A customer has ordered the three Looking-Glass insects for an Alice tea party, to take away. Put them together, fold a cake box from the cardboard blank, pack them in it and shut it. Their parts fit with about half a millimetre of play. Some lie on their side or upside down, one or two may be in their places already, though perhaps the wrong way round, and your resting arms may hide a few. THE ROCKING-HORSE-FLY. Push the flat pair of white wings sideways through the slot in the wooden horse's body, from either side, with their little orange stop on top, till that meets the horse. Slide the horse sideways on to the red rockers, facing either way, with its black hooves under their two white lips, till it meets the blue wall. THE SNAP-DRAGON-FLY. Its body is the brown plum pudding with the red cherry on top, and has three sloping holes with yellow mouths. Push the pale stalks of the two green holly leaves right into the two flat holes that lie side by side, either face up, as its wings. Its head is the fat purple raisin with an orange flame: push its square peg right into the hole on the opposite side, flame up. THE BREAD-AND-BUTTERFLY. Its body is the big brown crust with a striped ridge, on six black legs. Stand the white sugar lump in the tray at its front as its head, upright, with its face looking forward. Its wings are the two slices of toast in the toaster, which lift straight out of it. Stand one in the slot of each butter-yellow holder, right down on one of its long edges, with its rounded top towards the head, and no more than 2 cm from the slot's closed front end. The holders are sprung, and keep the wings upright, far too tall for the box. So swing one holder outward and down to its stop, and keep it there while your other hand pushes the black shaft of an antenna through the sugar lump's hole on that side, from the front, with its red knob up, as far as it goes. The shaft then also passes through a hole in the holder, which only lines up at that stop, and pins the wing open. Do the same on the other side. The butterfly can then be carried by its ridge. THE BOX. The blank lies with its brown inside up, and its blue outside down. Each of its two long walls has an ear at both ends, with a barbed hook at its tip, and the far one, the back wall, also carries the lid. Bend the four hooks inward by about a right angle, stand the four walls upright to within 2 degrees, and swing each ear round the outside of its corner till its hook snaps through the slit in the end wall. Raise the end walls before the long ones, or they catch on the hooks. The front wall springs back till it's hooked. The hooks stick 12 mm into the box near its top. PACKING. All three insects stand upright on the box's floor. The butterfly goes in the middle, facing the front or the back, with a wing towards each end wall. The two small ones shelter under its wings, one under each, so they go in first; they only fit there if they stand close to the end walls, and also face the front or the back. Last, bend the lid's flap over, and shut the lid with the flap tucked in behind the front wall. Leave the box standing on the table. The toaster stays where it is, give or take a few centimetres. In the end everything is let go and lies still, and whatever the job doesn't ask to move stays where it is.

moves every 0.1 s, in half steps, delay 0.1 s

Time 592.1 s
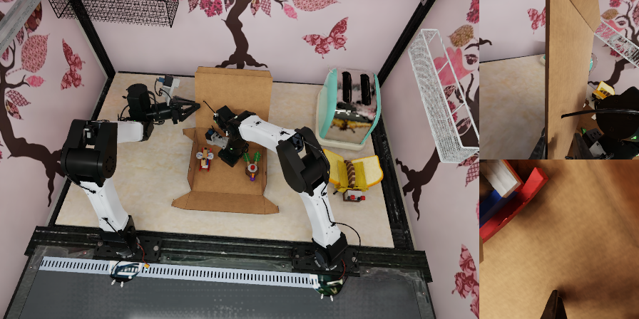C560 R491731375480598502555509583000 L467688406594509533533453418023

R508532495 L508476493510506497500
R508532495 L508476493510506497500
R508532495 L508476493510506497500
R508532495 L508478493510504497500
R508532495 L508484495506504500500
R508532493 L504490498
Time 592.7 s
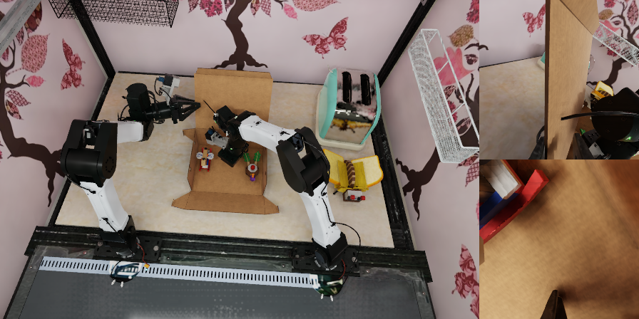C560 R491731375480598503555509583000 L467685405595507531531457415023

R508532493
R508532493 L500502504
R508532493 L500502504
R508532493 L500502504
R508532493 L498502504
R508532493 L500502504
R508532493 L500502504
R508532493 L498502504
R508532493 L498502504
R508532493 L500502504
R508532493 L500502506498498500517
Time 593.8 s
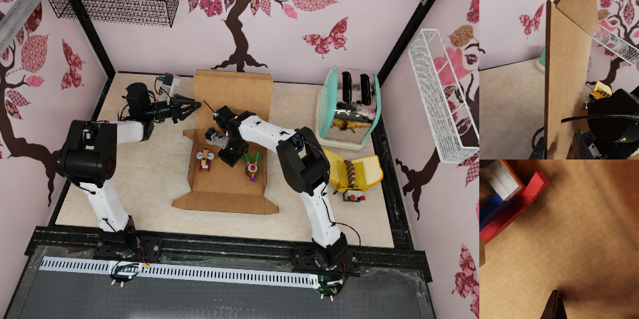C560 R491731375480598503555509583000 L468684405595506531530458414023

R508532493 L500504506498500500517
R508530493 L499506510498498500510
R510528493498500494500 L493514519496494500500
R510528493498500494500 L475514514496494500500
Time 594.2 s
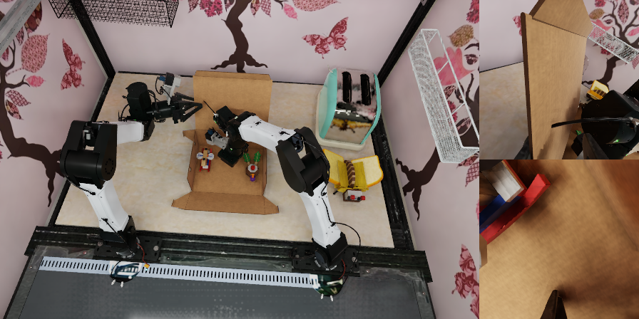C560 R491731375480598503555509583000 L469683403596505528528460413040

R510528493 L456514507494494500500
R510528493 L440512503494494500500
R510528493498500494500 L430512497494494500500
R512510495 L423520496492492503500
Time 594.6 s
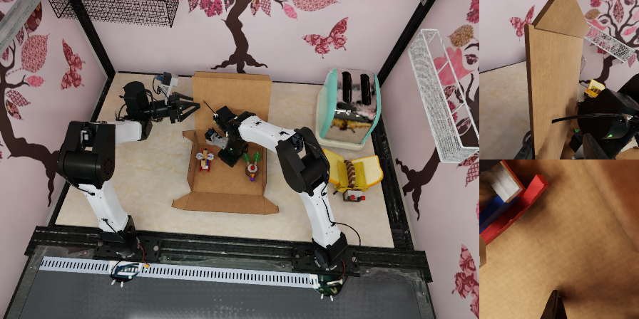C560 R491731375480598503555509583000 L466681402596504526525461411040

R512494495498500496500 L425530496488490503500
R514476497 L444542500482490503500
R514460497500500498500 L461554509476488502500
R514436499 L473560514472486502500
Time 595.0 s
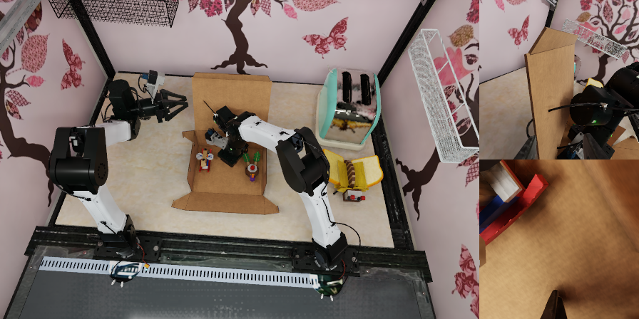C560 R491731374480598502555509583000 L459676399597502524523469408040

R512412503 L473562518472484500500
R511388507 L474560522472484500500
R514380505506500504500 L474558524472484500500
R516382501506500504500 L474556526472482502500
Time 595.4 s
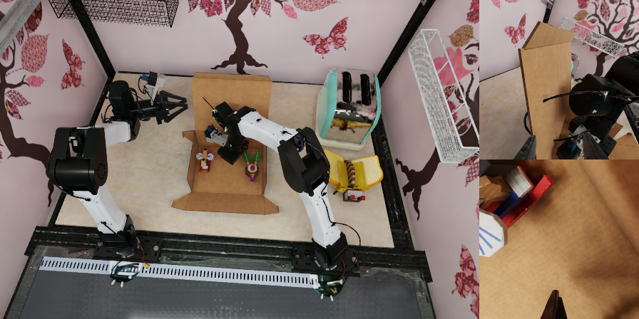C560 R491725374482598500555510583000 L459677398597502522522469408040

R518404497 L474556526472482502500
R518416497 L474556526472482502500
R520424496 L474554526472482500500
R516424499 L474554528472482500500
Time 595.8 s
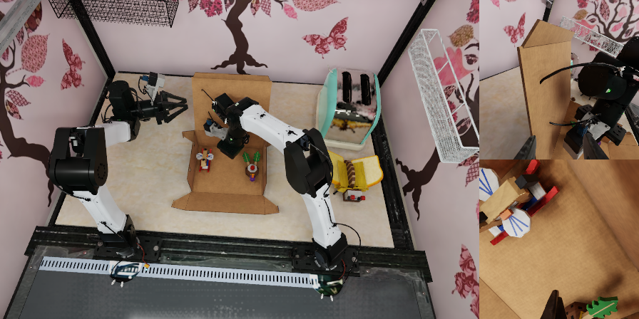C560 R491716374481598501555510583000 L459677398597502522522469408040

R514426501 L472554528472482500500
R516430501 L474554528472482500500
R516432501 L472554528472482500500
R514432503506500504500 L472554528472482500500
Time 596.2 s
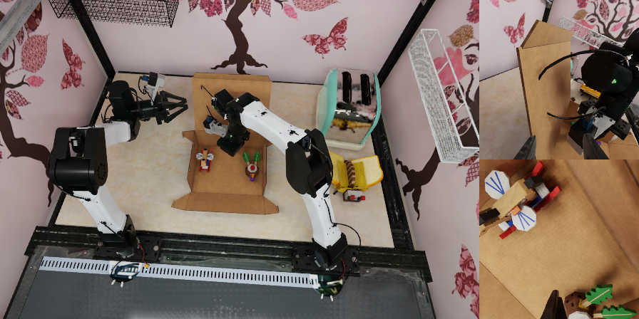C560 R492712374482598500555510583000 L459677398598502522522469407040

R514432503506500504500 L472554528472480502500
R514436503506500504500 L472554528472480502500
R516446501506500504500 L474554528472480500500
R516454501 L472554528472480500500
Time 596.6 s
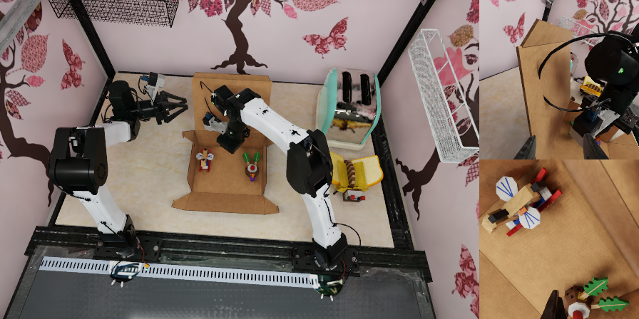C560 R491708374482598500555510583000 L459677398598502522521469407040

R516456503 L472554528472480500500
R514456503506500504500 L472554528472480500500
R514456503506500504500 L472556528472480500500
R514456505506500504500 L472556528472480502500
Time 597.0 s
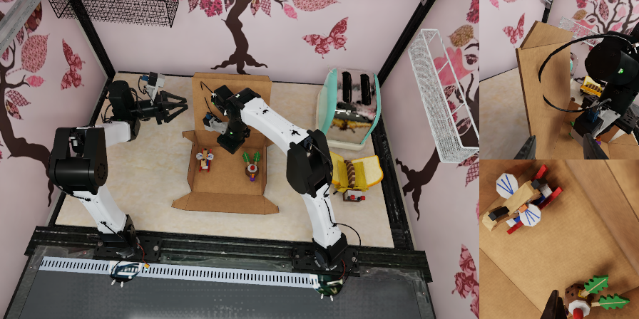C560 R492708373482598500555510583000 L459677398598502522521469407040

R512456505506500504500 L472556528472480502500
R512456505506500504500 L472556528470480500500
R513456507506500506500 L472556528470480500500
R512458505506500504500 L472554528472480500500
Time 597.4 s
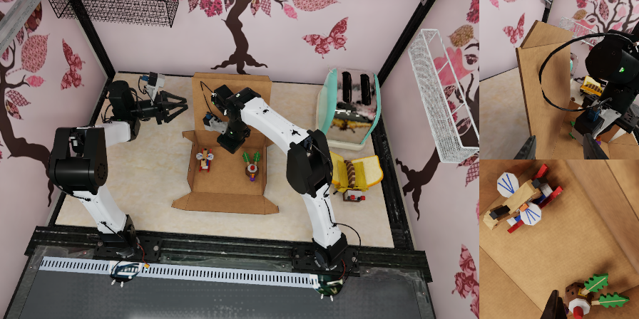C560 R492708373482598500555510583000 L459677398598502522521469407040

R512460505506500504500 L472556528472480500500
R512460505506500504500 L472554528472480500500
R513460507506500506500 L472556528470480500500
R513460507506500506500 L472556528470480500500
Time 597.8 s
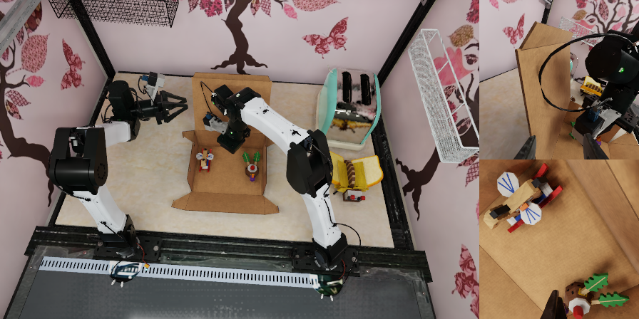C560 R492708373482598499555510583000 L459677398598502522521470407040

R513460507506500504500 L474556528470480500500
R510460505506500506500 L472556528470480500500
R510460505506500506500 L472556528470480500500
R510460505506500504500 L472556528470480500500
R510460505506500506500 L472556528470480500500
R500500500500500500500 L500500500500500500500
L500500500500500500500
hold
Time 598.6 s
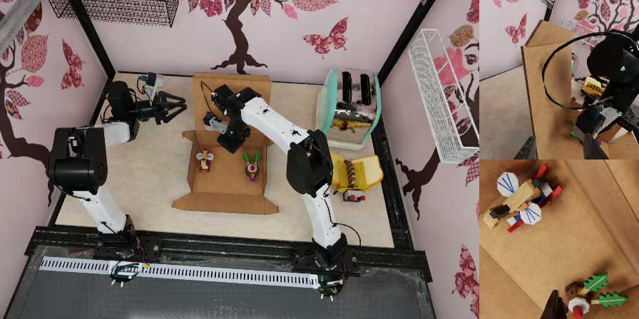C560 R492708373482598500555510583000 L458677398597502523522469408040

R504496502
R506494502 L500502504
R504494502 L500502504
R504494502 L500502502500500500500
R506494502 L500500500
R504494502
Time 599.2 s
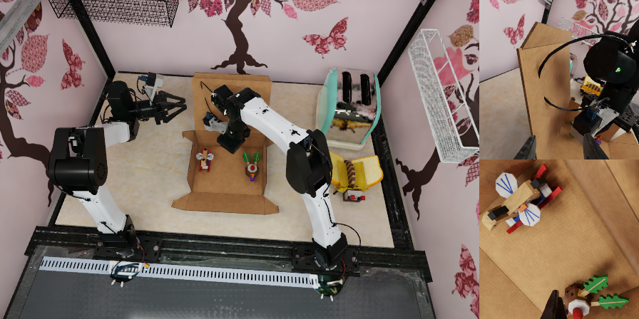C560 R492708373482598499555510583000 L458676397598501522521470407040

R504494502
R504494502
R506494502 L498502502
R506494502 L498504502
R504494502 L500504502
R504494502 L500502502
R504494502 L500502502
R504494502 L498502502
R504494502 L500502502
R504494502 L500504502
R504494500 L500502502
R502494500 L500502502
R502494500 L498504502
R502496500 L500504502
R500498500 L498502502
R500500500 L500504502
L500502502
L500504502
L500504502
L500502502
L498504502
L500504502
L500504502
L500504502
L498504502
L500502502
L500502502
hold
L500504502
L500502502
R502490500 L496510506494496500500
R504482502502500502500 L493518511490492501500
R506476502 L491524515486490501500
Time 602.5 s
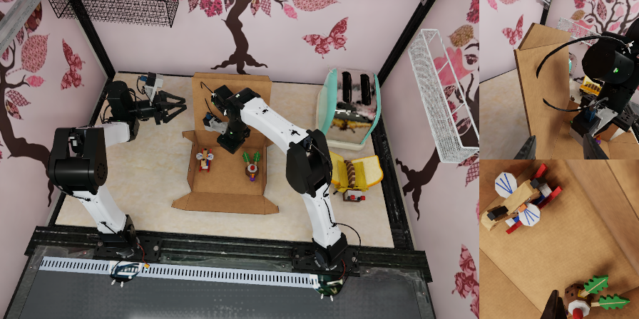C560 R492709373482598499555510583000 L458676397598501521521471407040

R508468503504500504500 L489530517484490501500
R510462503506500504500 L489532517482490501500
R510456505506500506500 L487534517484488501500
R508454503508500505500 L487534517484488501500
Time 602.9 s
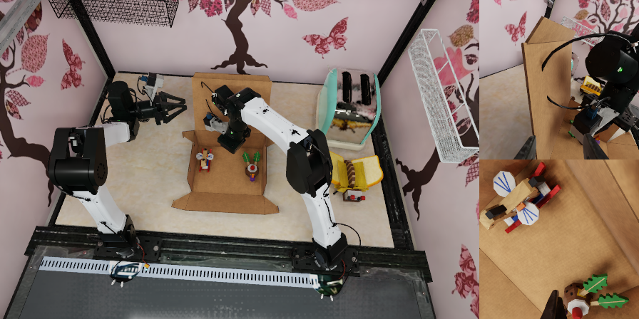C560 R492708373483598499555510583000 L458678398597502523522467408040

R508458501506500506500 L485536519484488501500
R506462502506498504500 L483538519484488501500
R504468502506498504500 L483540519482488501500
R504472502 L485538517484490501500
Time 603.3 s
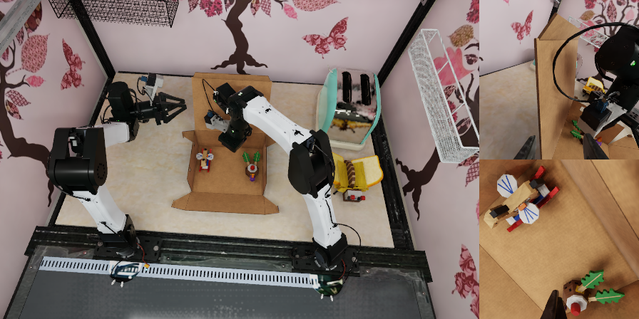C560 R493706374482598501555510583000 L457679399596503526526464410040

R504472502504498504500 L489536515486492501500
R504472502 L491534513488494501500
R504472502 L491532511488494501500
R504472502 L491532511488494501500
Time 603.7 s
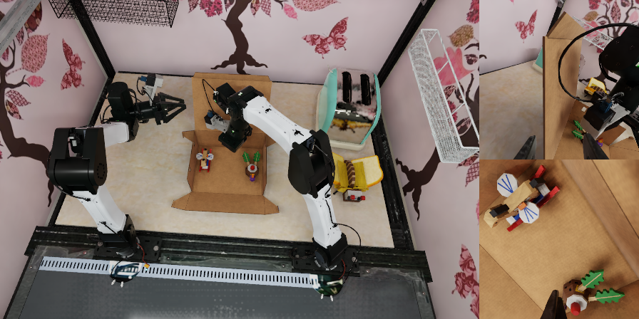C560 R493706374482598500555510583000 L457679400596504528527462411040

R504472502504500504500 L491532511490494501500
R502472502506500504500 L491532511490494501500
R500474502504500504500 L491530511490496501500
R500476502 L491530511490496501500
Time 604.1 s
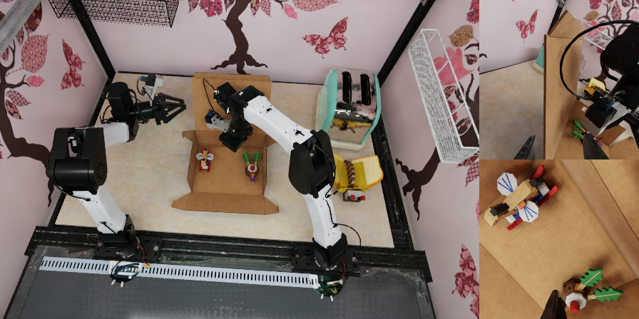C560 R493706374481598501555510583000 L457680400596504528527462412040

R500478502 L491530511490496501500
R500478502 L491530511492496501500
R500478504 L491528511492496501500
R500478504 L491528511492496501500
R498478504 L491528511492496501500
R500478504 L491528511492496501500
R498478504 L491528511492496501500
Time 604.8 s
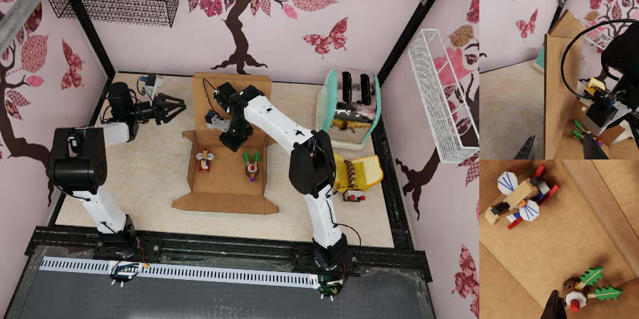C560 R494705373482598500555510583000 L456680400596504528527461412040

R498480504 L493526511492496501500
R498478504 L496518506494496500500
R498480504 L498510502
R498478504 L498504502
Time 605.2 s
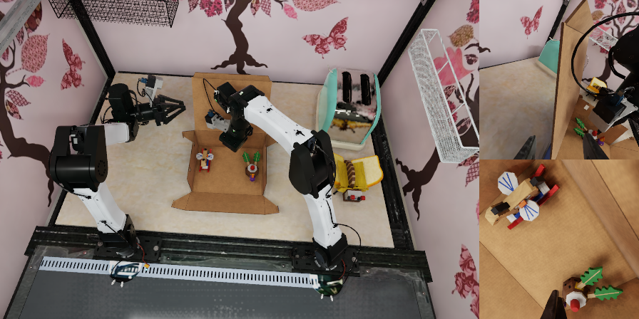C560 R494705373482598500555510583000 L455683401596505529529459414040

R498478504 L500504500
R498478504
R498480504
R498480504
R500482504
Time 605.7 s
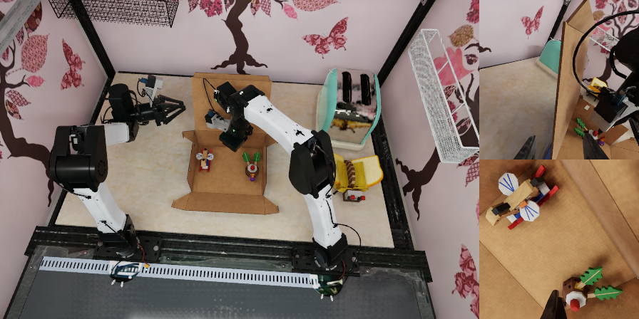C560 R493705373481598501555510583000 L455683401595505529529458414040

R500482502
R500482502
R500482502
R500482502
R500482502
R500484502
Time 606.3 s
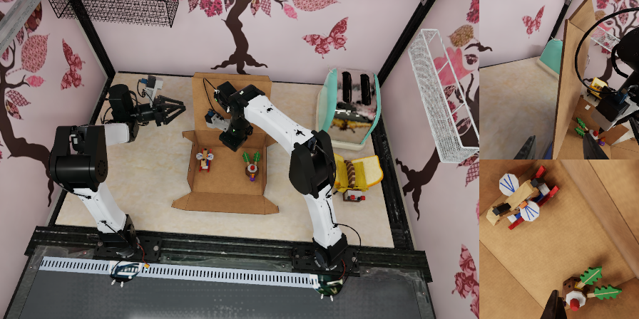C560 R493704374481598501555510583000 L455684401595506530529458414040

R500490502
hold
hold
hold
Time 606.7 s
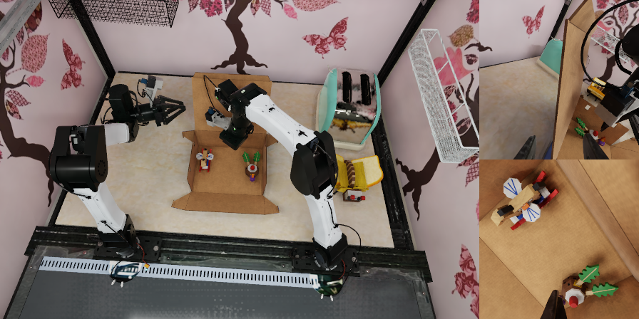C560 R494703374480598502555509583000 L455684401595506530529458414040

hold
R514506477512492493528 L499500486505500508494
R529512454521484486528 L500500472509500517494
R543516433531480480518 L501496460514500525490
R537512433541476479500 L500488452518502529493
R519512464535480485500 L501492462516502523500
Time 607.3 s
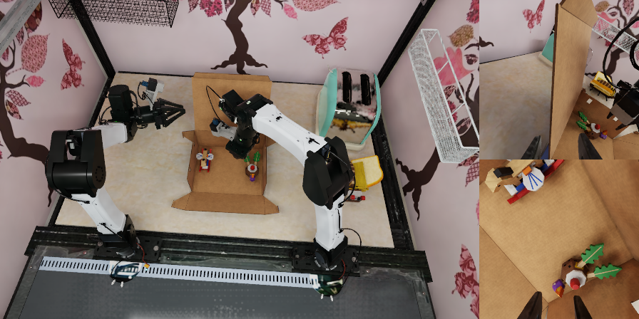C560 R500703364486599508550500587028 L455684398594512531533463413030

R522516472535482483500 L501504456514502529500
R528522470537482481500 L500510446519502537500
R526524470529486482500 L500502452518502531500
R525518460533484481500 L502500444521504535500
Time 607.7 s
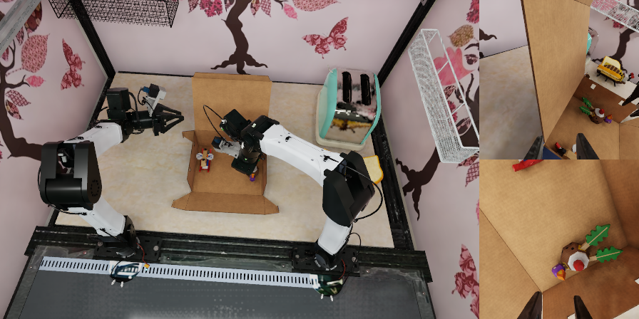C560 R505705355492598520539485591028 L454685391592523532538473411028

R527514464539484481500 L505512437521504539500
R528520468531486482500 L506516445515504533500
R531516464533484481500 L505516439517502535500
R533516463537486481500 L501518438517502539500
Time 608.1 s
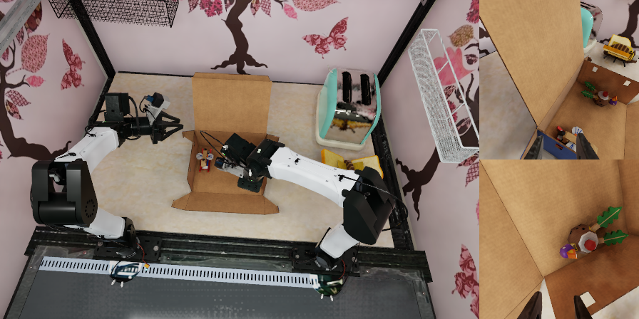C560 R509706347496594532528470591028 L454686384587535535541489409028

R531518466531488482500 L502518448514502531500
R531514462533486481500 L500514446517502535500
R535514463537488481500 L498520442517502539500
R534516467531490482500 L500518450513502533500
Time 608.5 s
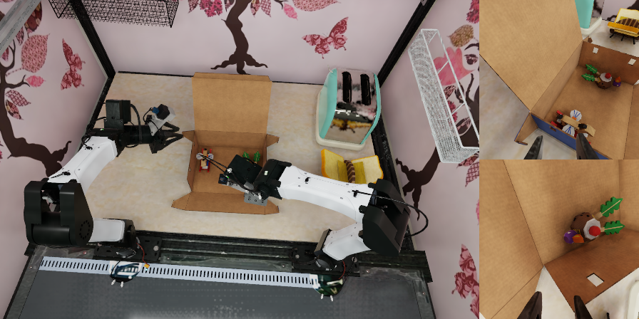C560 R514707339499589545516456588028 L454689376580546538541503409028

R537514461533490481500 L498514446517502535500
R541514459537492481500 L496520444517500539500
R539516463531494484500 L498520452513500533500
R545514460533494481500 L496518450517500535500
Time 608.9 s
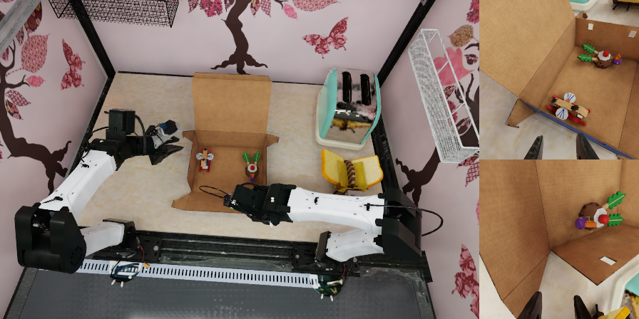C560 R518709330499583556502444583028 L455691367572556541538518409028

R551512460537494481500 L492522450517498539500
R547512464533494481500 L493522454512498531500
R546514472531496484500 L490518451517496535500
R545514481531500486500 L486524449519494541500
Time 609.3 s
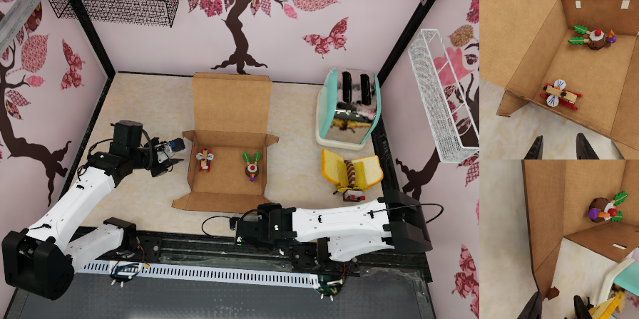C560 R522711321499576565491435576028 L455694359562564546533532411028

R535520487527500488500 L489530435520496547500
R530524498521502490500 L483530435522492548500
R523524510518506495500 L476532442522486548500
R515524513516504495500 L470536446522482550500
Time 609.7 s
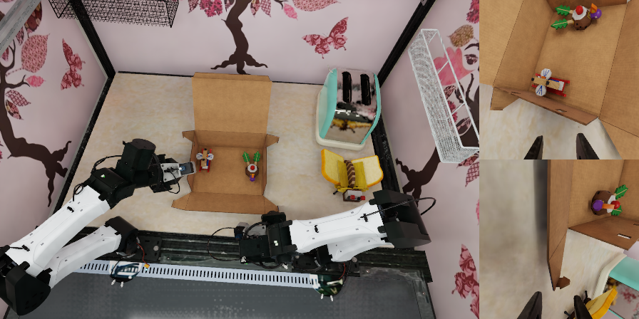C560 R526714318501572570488431571028 L457698347551570550519548414028

R509518511514502495500 L464534453524478548500
R505512510512500497500 L463530457526476546500
R507506510512500497500 L459530461527474544500
R509506509512500495500 L459528463529474542500
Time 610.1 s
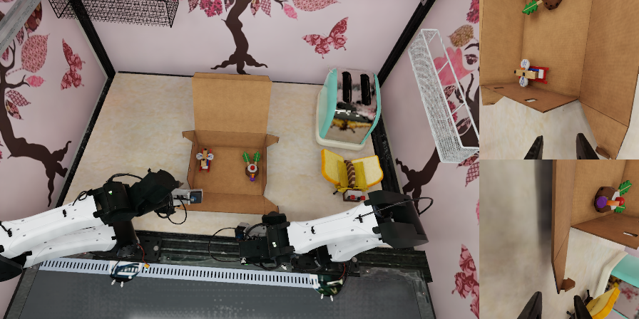C560 R526716318501571570489430571028 L457703335536575556502560420028

R511504509512500495500 L461528465531472540500
R511504509512500495500 L464520469531474534500
R511504509512500495500 L471506482528476520500
R511504509512500495500 L479494492525478508500
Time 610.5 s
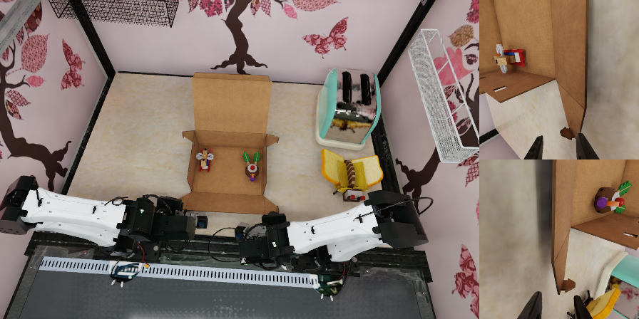C560 R526716318501571570489430571028 L454712325513575565485566427028

R511504509512500495500 L489490493520482500500
R509504507512500495500 L495494490516488503500
R504502506508500497500 L495494492514490503500
L498492498512492499500
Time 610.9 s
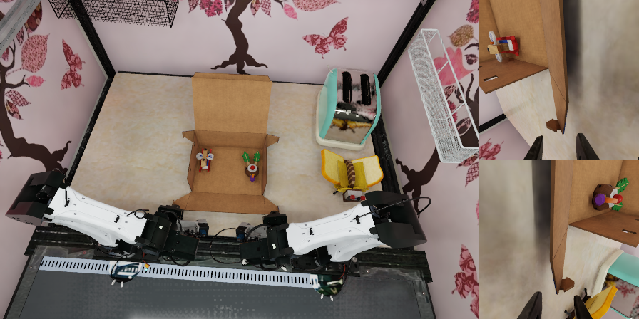C560 R527716319503568573488428568028 L452715323504571571484570431028

L500492502510494495500
L502492504508496495500
L502496504508498495500
L502502504508498497500
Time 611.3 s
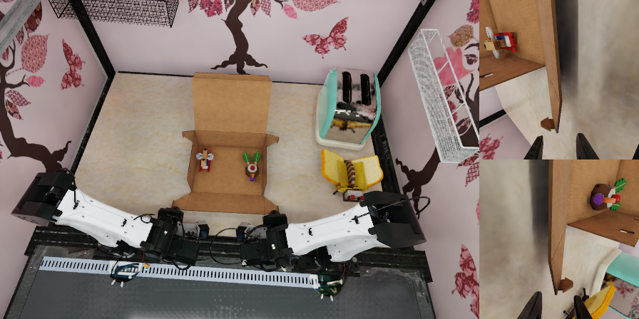C560 R527716319503567574488427567028 L452716322502570572485571431028

L500504506508500497500
L498502506508500497500
L498496506508500497500
L500492506508500497500
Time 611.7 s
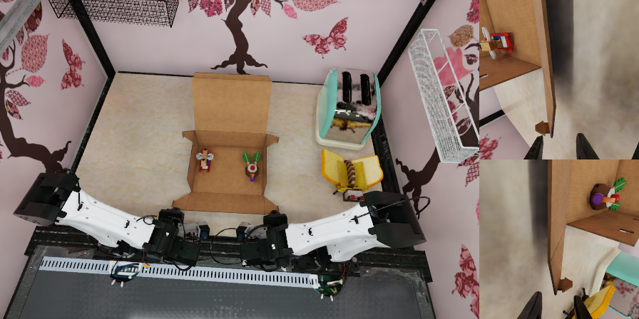C560 R527716319503567574488427567028 L452718322502570572486571431028

L498490506508500497500
L498490506508500499500
L496490506508500499500
L496490506508500499500
L496490506508500499500
L496490506508500499500
L496490506508500499500
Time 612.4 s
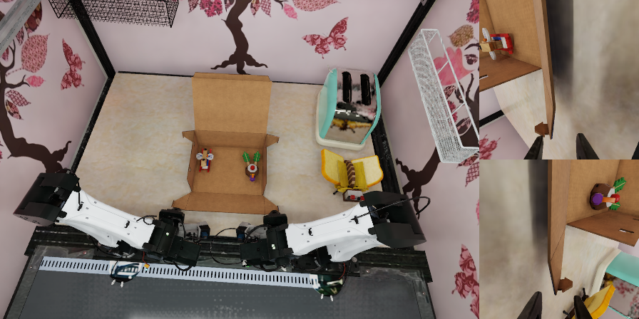C560 R527716319503567574488427567028 L452718322503570572487571431028

L496490506506500500500
L494492504
L494496502
L496496502
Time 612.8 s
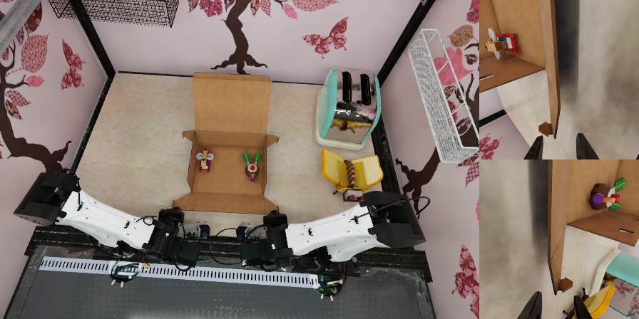C560 R527716319503567574488427567028 L452717322503568573487573433028

L496496502
L496498502
L496498502
L496498502
L496498502
L496498500
L496498500
L496498500
hold
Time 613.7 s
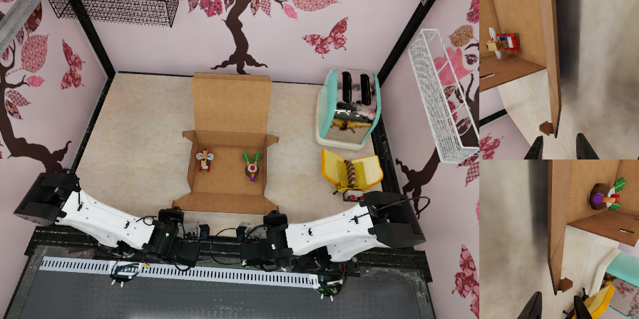C560 R527716319503567574488427567028 L452717323503568574487573433028

hold
R498504502500502502500 L498500506500502502500
R498508504498504504500 L499502510500506504500
R498506504 L499502510500506504500
R498504502 L504500506
L506500502
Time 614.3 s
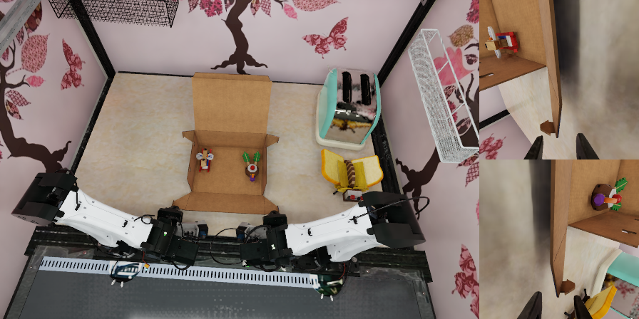C560 R527717319502567574489427567028 L451718323503567574484573434028

L506500502
L506500502
L506500502
L506500502
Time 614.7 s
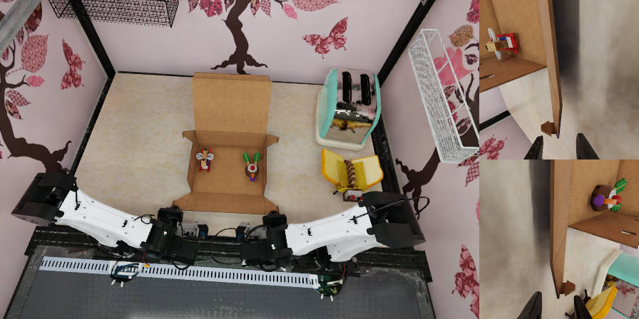C560 R527717319502567574489427567028 L451718323503567574483573434028

L506500502
L504500502
hold
hold
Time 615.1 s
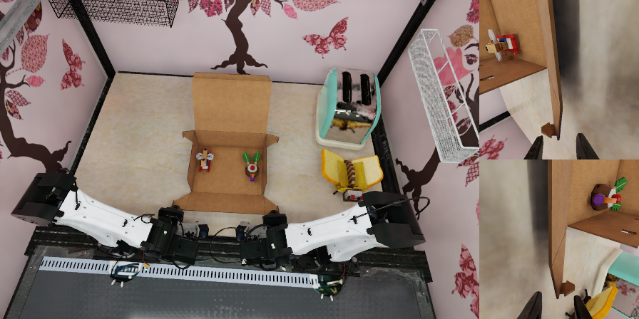C560 R527717319502567574490427567028 L452718324504567574483573434028

R500508506 L502506506
R501512512 L503510512
R501514514 L501514516
R497510508 L505510510
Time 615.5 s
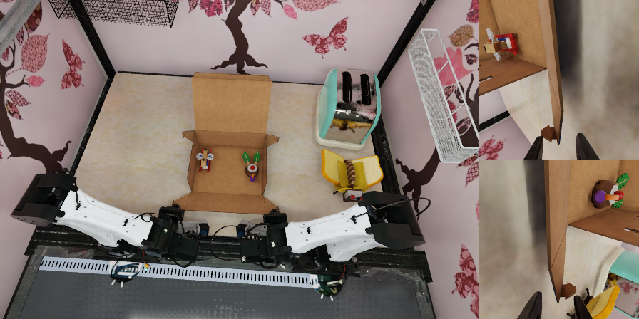C560 R528718321504567574491427567028 L452719325503567574484573434028

R493508509 L507510508
R491508509 L509510507
R493510513 L505512512
R493510513 L505512514
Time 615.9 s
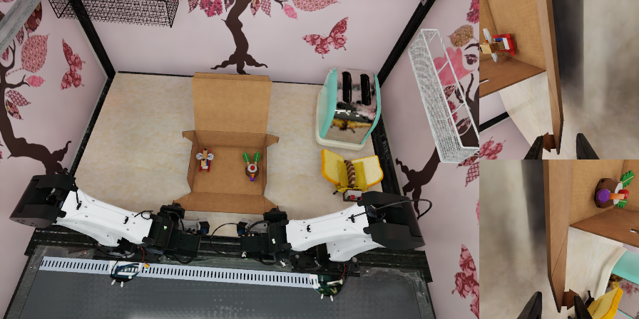C560 R528720322504568574491427568028 L452720327503567574483573434028

R493506509 L507508508
R492502503 L508504503
R492498501 L508502499
R494498500 L504500500
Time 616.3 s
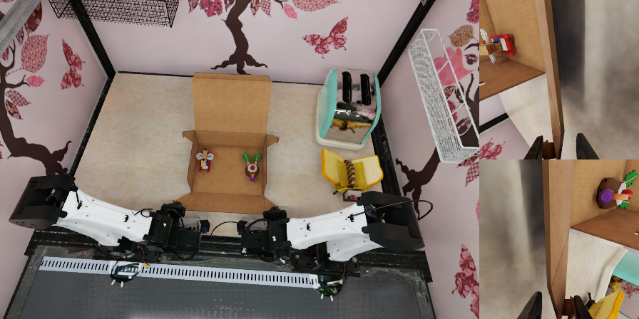C560 R528721324504568573491427568028 L452722328503567574483573434028

R496498500
R496498500
hold
hold
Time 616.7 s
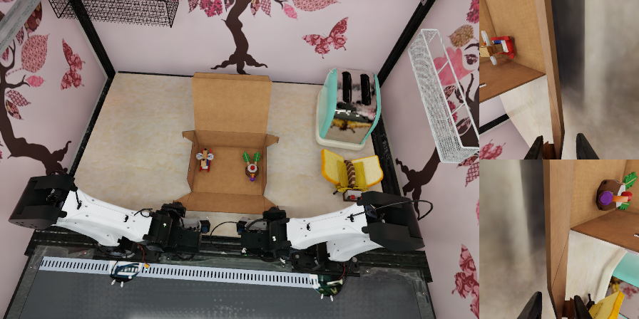C560 R528721324503568573491427568028 L452721328504567574483573434028

hold
R498498498502498498492 L500502500500500500492
R498498498502498498492 L500502500500500500492
R498498500502498500489 L500502500500500500490
R498498500502500500494 L500500500500500500493
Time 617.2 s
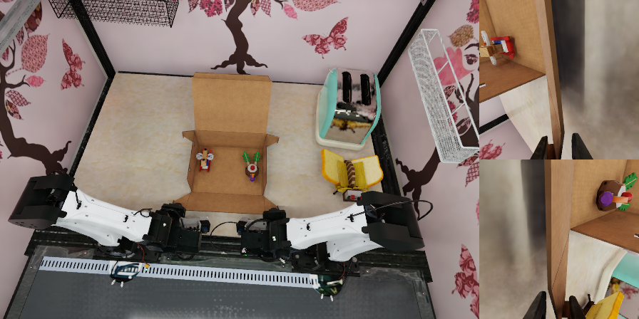C560 R528722324503568574490427568019 L452722328504567574483573434020

hold
hold
hold
hold
R499482514502500500494 L501484512500500500494
